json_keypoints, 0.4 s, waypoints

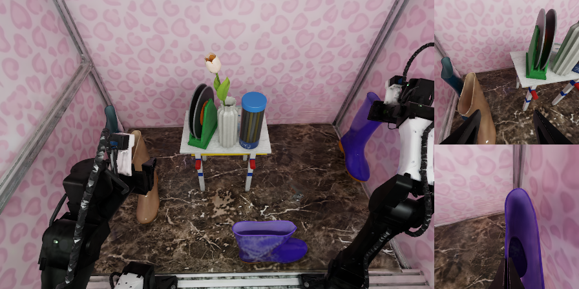R 496 -511 320, 78 -12 -61, -21 -97 -8, 3. L 230 255 416, 92 -20 -34, -21 -98 0, 63. Camera -119 55 892, 64 1 -77, -1 -100 -2
{"right": {"points": [402.8, -496.2, 393.1, 498.8, -499.5, 320.4, 494.1, -521.7, 318.7]}, "left": {"points": [119.4, 278.8, 456.5, 221.0, 214.4, 415.6, 238.5, 296.0, 415.7]}}

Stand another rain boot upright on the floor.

{"right": {"points": [276.8, -439.9, 445.9, 360.0, -410.9, 363.9, 363.4, -430.6, 362.9]}, "left": {"points": [119.5, 278.9, 456.5, 220.9, 214.1, 415.6, 238.7, 296.3, 415.7]}}
